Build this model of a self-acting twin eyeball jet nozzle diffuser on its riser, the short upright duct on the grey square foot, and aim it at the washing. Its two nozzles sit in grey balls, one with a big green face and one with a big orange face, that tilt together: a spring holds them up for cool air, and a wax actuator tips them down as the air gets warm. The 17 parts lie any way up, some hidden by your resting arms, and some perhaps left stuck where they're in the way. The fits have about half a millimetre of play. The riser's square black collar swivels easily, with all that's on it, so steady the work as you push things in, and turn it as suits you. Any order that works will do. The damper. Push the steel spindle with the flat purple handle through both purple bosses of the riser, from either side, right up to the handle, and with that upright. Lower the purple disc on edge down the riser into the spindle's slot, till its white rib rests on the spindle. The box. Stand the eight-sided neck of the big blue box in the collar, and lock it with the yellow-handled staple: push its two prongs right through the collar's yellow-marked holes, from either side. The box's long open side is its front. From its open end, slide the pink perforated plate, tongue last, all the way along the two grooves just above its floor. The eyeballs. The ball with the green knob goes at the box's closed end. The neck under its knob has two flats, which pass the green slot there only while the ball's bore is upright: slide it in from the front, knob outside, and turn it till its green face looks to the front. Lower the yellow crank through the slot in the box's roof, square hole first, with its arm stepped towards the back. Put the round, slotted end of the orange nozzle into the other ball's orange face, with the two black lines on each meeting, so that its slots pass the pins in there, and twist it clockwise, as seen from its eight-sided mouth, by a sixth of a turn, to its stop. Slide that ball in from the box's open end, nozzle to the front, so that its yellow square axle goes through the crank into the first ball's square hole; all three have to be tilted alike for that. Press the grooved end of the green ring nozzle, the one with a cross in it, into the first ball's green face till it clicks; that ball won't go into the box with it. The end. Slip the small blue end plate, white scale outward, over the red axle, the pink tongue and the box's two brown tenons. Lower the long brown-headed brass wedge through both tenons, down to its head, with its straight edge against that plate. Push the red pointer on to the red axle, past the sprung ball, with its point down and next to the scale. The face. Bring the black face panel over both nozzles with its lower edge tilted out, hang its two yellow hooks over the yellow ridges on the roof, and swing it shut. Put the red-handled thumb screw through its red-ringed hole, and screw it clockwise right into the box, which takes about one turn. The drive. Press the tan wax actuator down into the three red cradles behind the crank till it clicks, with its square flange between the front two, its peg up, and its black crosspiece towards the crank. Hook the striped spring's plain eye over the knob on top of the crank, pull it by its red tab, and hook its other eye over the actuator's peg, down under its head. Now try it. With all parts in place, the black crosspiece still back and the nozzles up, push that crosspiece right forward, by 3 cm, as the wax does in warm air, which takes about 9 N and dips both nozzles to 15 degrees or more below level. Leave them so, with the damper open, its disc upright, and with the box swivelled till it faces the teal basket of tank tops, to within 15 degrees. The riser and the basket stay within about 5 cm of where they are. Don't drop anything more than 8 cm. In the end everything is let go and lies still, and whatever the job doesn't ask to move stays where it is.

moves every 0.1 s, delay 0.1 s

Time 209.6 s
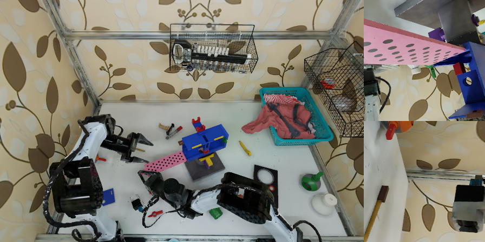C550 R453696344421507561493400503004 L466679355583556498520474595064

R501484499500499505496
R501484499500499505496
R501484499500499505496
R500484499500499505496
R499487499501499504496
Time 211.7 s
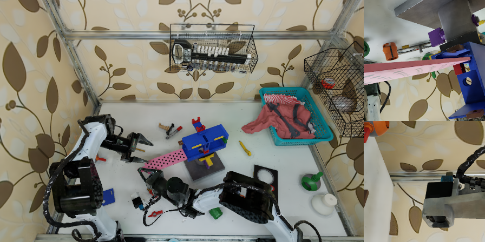C550 R454690344420499560502400501004 L466679355583556498520474595064

R500512500
R500506500
hold
hold
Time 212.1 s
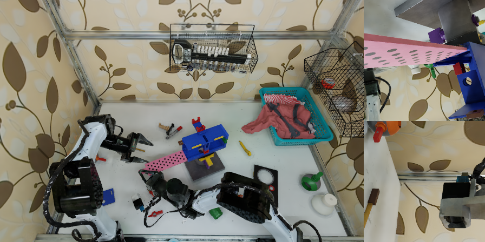C550 R454694344420501560499400502004 L466679355583556498520474595064

hold
R501499500
R503499501501500500497
R504499501
R504499502
R505498504
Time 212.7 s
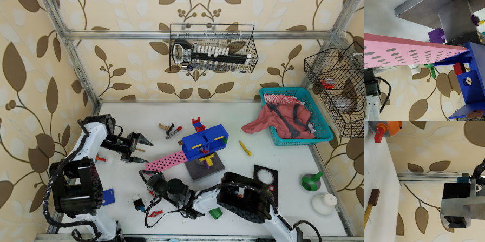C550 R454694344419501559499400501004 L466679355583556498520474595064

R506498505
R508498506
R509497507
R508497508
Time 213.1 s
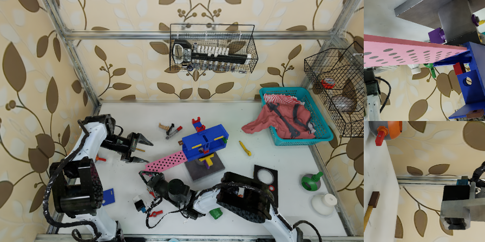C550 R454695343418501557499400500004 L466679355583556498520474595064

R508496509499504501497
R508496510499504501497
R508496510499504501497
R508496510499504501497
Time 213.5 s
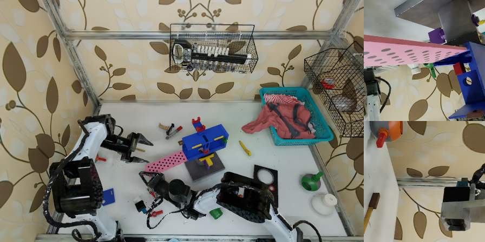C550 R454695343418501557499400499004 L466679355583556498520474595064

R507496510499504501497
R507496510499504501497
R507496510499504501497
R504496508499504500497
R501496506499503500497
R498496504
R496496503
R495495505501504501497
R495494507502505501497
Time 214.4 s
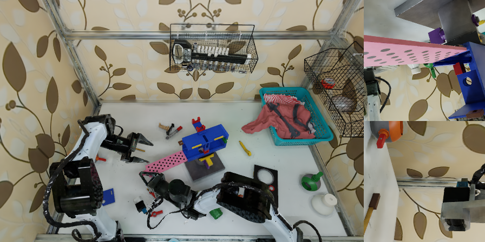C550 R455695343417501556499400499004 L466679355583556498520474595064

R495494506501504501497
R495496504500504500497
R495497503498503499497
R495497503497503498497
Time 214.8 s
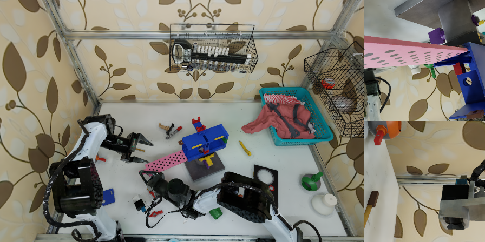C550 R454694343419501558499400500004 L466679355583556498520474595064

R495495502499502500497
R495494500501502501497
R495493499
R495493499
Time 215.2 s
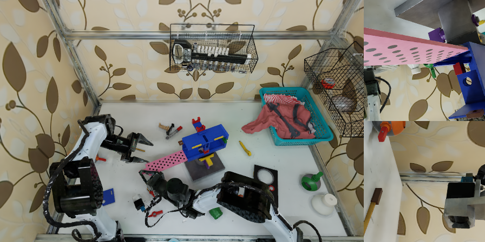C550 R454695344419503559497400501004 L466679355583556498520474595064

R495494499
R495494499
R500500500500500500497
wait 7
R501500500
R503500501
R504500502501500500497
R505500502
R506499503501501501497
R507499505
R507498505
R507499505
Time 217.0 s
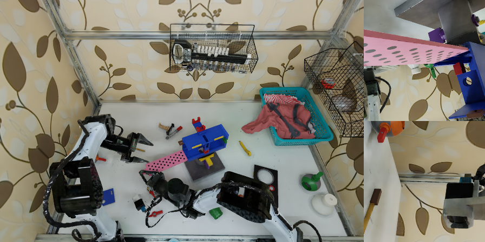C550 R454695344419502559498400500004 L466679355583556498520474595064

R507499506
R506499506
R506499506
R506499506
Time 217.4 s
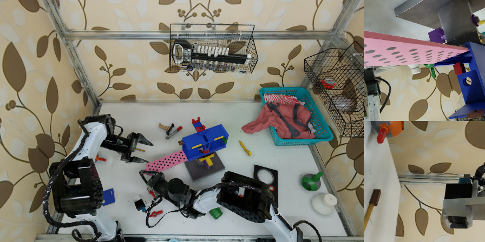C550 R455695344419502558498400500004 L466679355583556498520474595064

R506499506
hold
R495499491499497501497
R494499490499496501497
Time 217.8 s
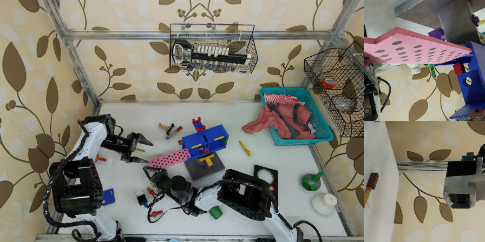C550 R458695348422501563498400499004 L466679355583556498520474595064

R495499492499497501497
R496499493499497501497
R496500493
R496501493
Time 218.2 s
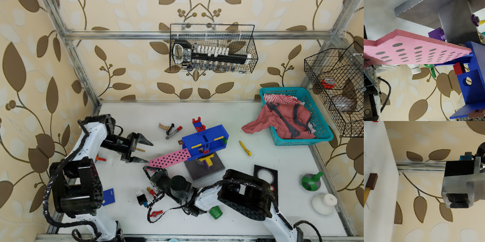C550 R458694348422501563499400500004 L466679355583556498520474595064

R496501494
R496501494
R497502496
R497502497
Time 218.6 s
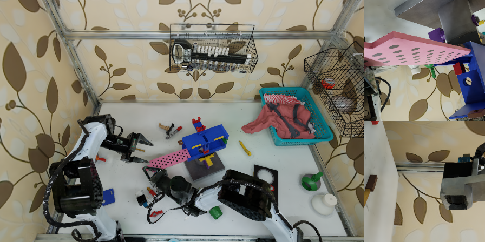C550 R458694348422501562499400500004 L466679355583556498520474595064

R498501497
R498502498
R499502499
hold
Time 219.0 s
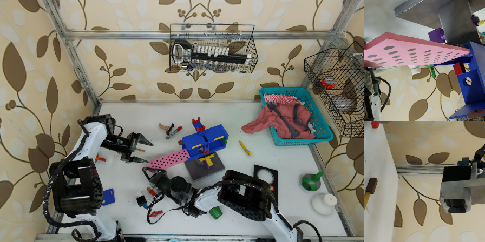C550 R457694347421501561499400500004 L466679355583556498520474595064

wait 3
R503501502
R506501503
R507501503
R509500505
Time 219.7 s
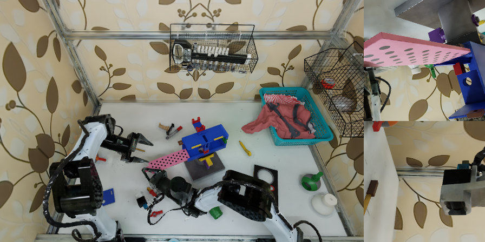C550 R457694346420501560499400500004 L466679355583556498520474595064

R511500508
R512500509
R513499510501503500497
R514499511501504500497
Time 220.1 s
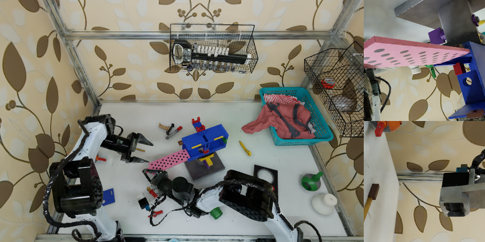C550 R458694345418501558499400500004 L466679355583556498520474595064

R515499513501504500497
R516499514501505500497
R518499516501506500497
R518499518501507500497
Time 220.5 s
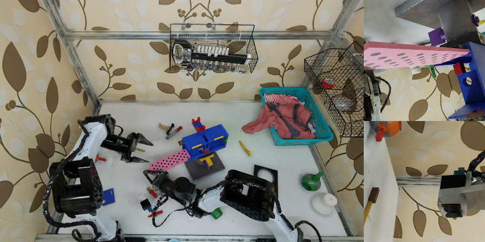C550 R459694343416500555500400500004 L466679355583556498520474595064

R520499521501507500497
R522499524501508500497
R523499525500509500497
R500500500500500500497
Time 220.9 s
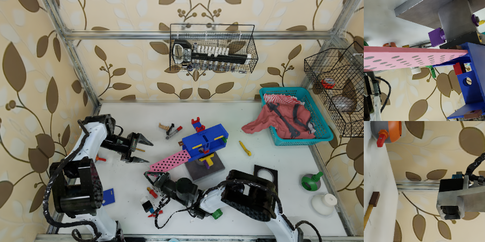C550 R460694342415500552500400500004 L466679355583556498520474595064

R500500500
R501500503
R503500507
R501499509500504500497
R500497511500506500497
R498496514500508500497
R496495515500509500497
R497495514500508500497
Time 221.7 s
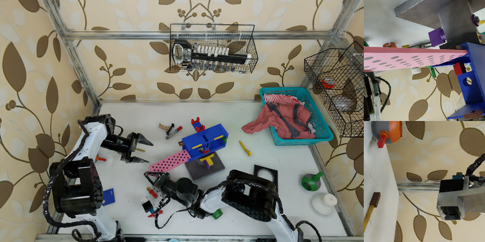C550 R459694342415501553500400500004 L466679355583556498520474595064

R499496511501507500497
R500497509502505500497
R500497509502505500497
R500497509502505500497
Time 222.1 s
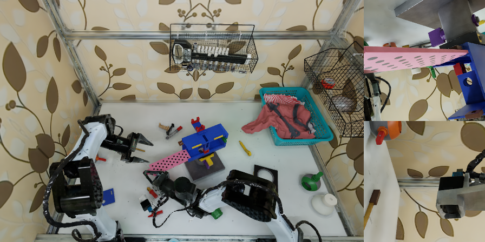C550 R459693343416501554500400502004 L466679355583556498520474595064

R500497509502505500497
R500498508502505500497
R501498507503504500497
R501498505503503500497
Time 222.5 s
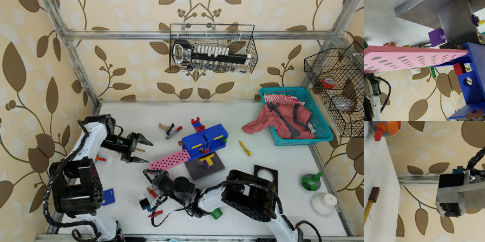C550 R458693344418501557500400502004 L466679355583556498520474595064

R502499503
R501499502
R501498502
R501497502
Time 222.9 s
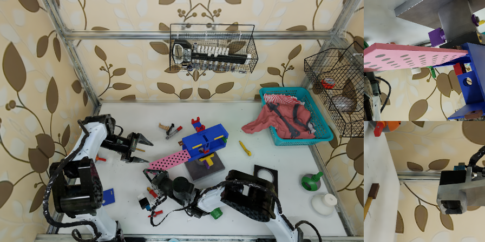C550 R458693345419501558499400501004 L466679355583556498520474595064

R501497501
R501497501
R501497501
R501498501
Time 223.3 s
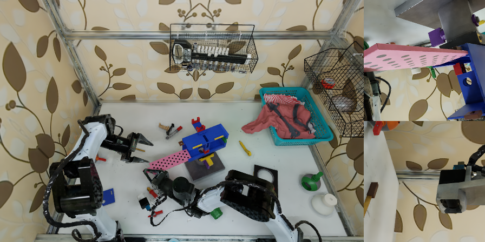C550 R459693345419501558499400500004 L466679355583556498520474595064

R500498500
R500498499
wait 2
R502499501
R505499503
R506499503
R507500503
R509500505500500500497
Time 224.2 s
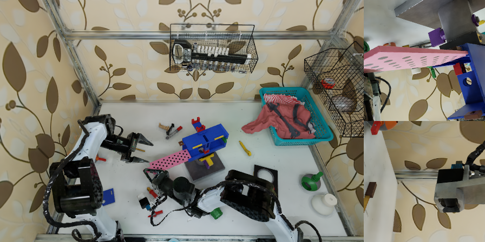C550 R459693345419500559500400500004 L466679355583556498520474595064

R509500504
R509499503
R509499502
R509498502499499500497
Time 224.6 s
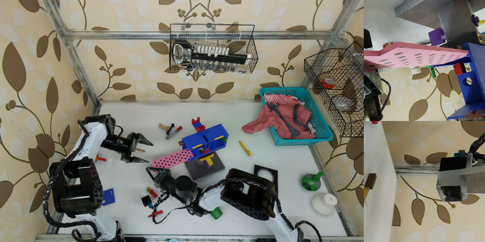C550 R461694347420500560499400499004 L466679355583556498520474595064

R509497503
R510497505498500500497
R511498506
R500500500500500500497
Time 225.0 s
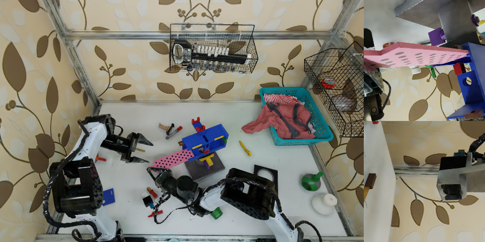C550 R462694347419499559500400498004 L466679355583556498520474595064

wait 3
R504499502
R507499504
R510499505499501500497
R513499507
R515498508
R518498510497502500497
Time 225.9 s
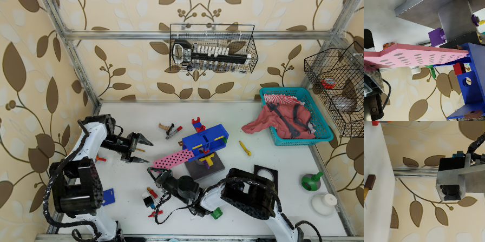C550 R462694346418498558500400497004 L466679355583556498520474595064

R520498512497503500497
R522498515496504500497
R521497517496505500497
R520497518497506500497
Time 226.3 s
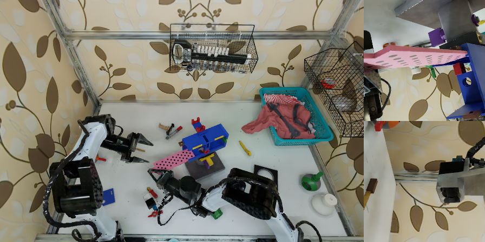C550 R463694345416499555499400497004 L466679355583556498520474595064

R519497520497506500497
R519496520497507501497
R519496520497507501497
R519496520497507501497
R519496520497507501497
R519496520497507501497
R515496517496506501497
R511495514496505501497
R508495511495505501497
R504494508494504501497
R505494508494504501497
R507494509494504502497
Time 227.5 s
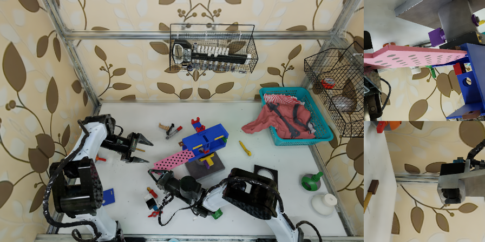C550 R463694345416500555499400498004 L466679355583556498520474595064

R510494509495503502497
R512494510495503502497
R514494511495503502497
R516495511495503501497
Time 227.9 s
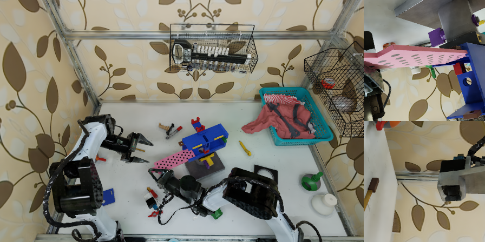C550 R464694346417500556499400498004 L466679355583556498520474595064

R517495510495503501497
R514496505496501501497
R509496500496500501497
R507496499496499501497
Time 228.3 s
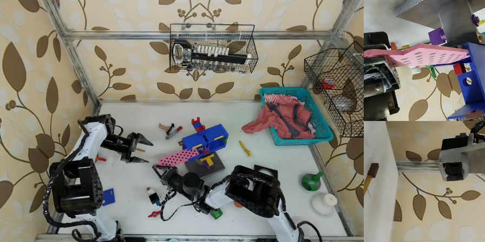C550 R467694349419500559499400499004 L466679355583556498520474595064

R506496498496499501497
R505496498496499501497
R505496498496499501497
R505496499496499501497
R504496500497500501497
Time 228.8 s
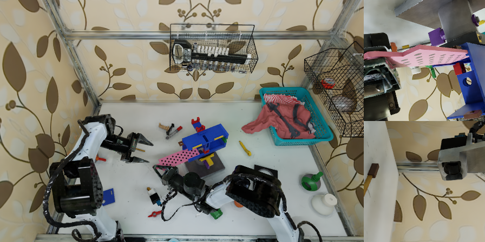C550 R468693349418500558499400500004 L466679355583556498520474595064

R503498501
R503499502
R503498502
R502499502
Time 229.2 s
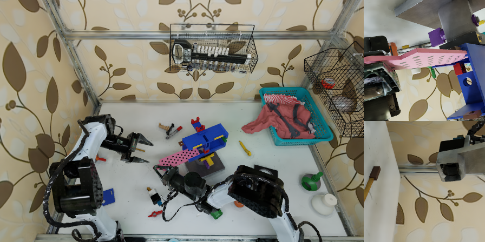C550 R468693348418502557499400502004 L466679355583556498520474595064

R502499503
R502499503
R502499503
R505499504
R507500505499501501497
R510500506
R512500508499501500497
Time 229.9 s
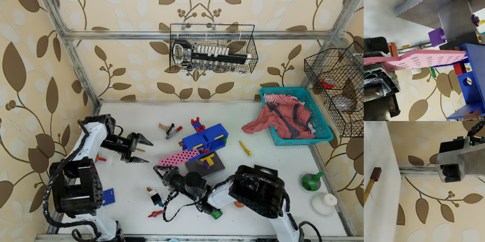C550 R468693348417502556499400502004 L466679355583556498520474595064

R513500510
R515500513
R517500516499504500497
R518501519499504500497
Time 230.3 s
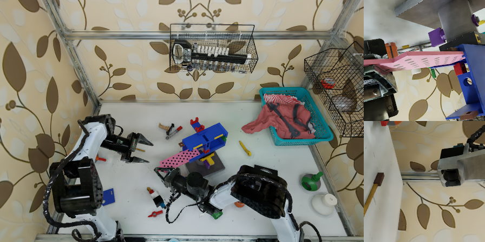C550 R469693345415503552498400503004 L466679355583556498520474595064

R520501522500505500497
R521501524500506500497
R519500524500507500497
R517500523500507500497
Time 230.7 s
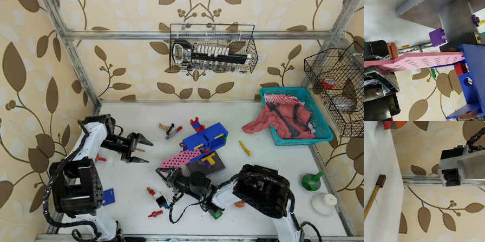C550 R471693345413503550498400503004 L466679355583556498520474595064

R515500523500508500497
R515500523500508500497
R515500523500508500497
R514500523500508500497
R514500522500508500497
R514500522500508500497
R514500522500508500497
R513500521500508500497
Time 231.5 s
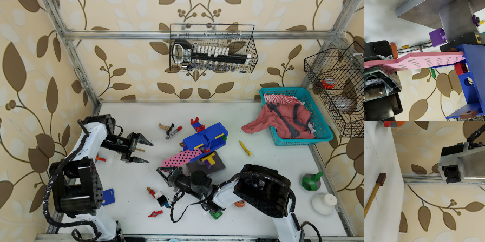C550 R472693346414503550498400503004 L466679355583556498520474595064

R513500521500507500497
R513500521500507500497
R513500520500507500497
R513500520500507500497
R512500520500507500497
R508500514500505500509
R504500508501503500500
R501500504501501500500
R497500498501499500500
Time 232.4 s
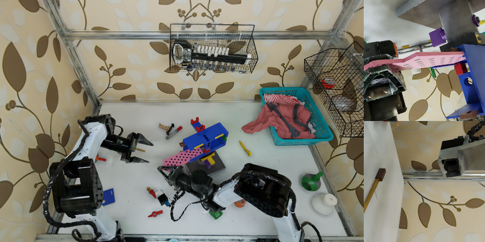C550 R473693347414503552498400503005 L466679355583556498520474595064

R495500496
R495500495502497500500
R495500495
R495500495
R495500495
R495500495
R495500495
R495500495
R495500496
R496500497
R497500497
R497500498
R497500499
R498500499
R497501499
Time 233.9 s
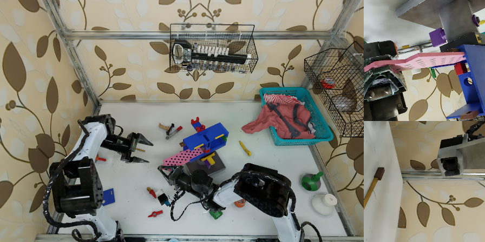C550 R473693347414503552498400502005 L466679355583556498520474595064

R497501498
R498501499
R499501499
R499501499
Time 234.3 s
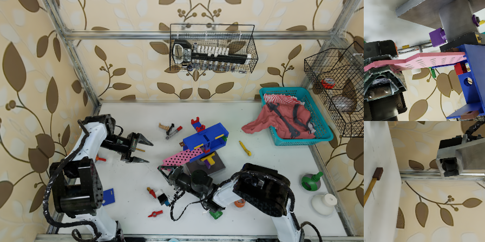C550 R473693347414502552498400501005 L466679355583556498520474595064

R499501498
R499501499
hold
hold
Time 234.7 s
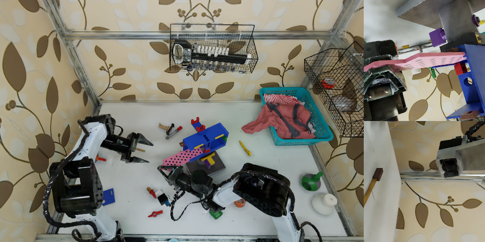C550 R472693347414502551498400501005 L466679355583556498520474595064

R502501501
R505501503
R508501504499501500500
R510501504
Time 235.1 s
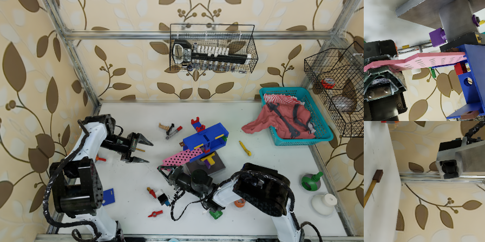C550 R472693347414502550498400501005 L466679355583556498520474595064

R512501505
R515501506
R518501508499503499500
R519501509499504499500
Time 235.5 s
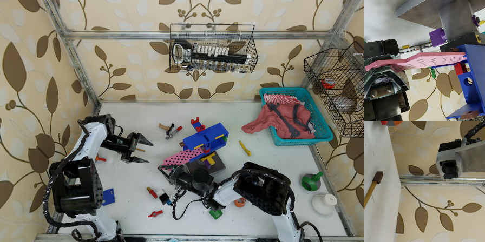C550 R473693348413502549498400501005 L466679355583556498520474595064

R515500506499504499500
R513500504499504500500
R511499503499504500500
R511499503499504500500
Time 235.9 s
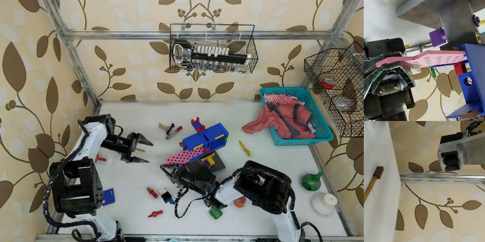C550 R475693349413502549498400500004 L466679355583556498520474595064

R510500502498504499500
R510500502498504499500
R509499503498503499500
R507499504499503500500
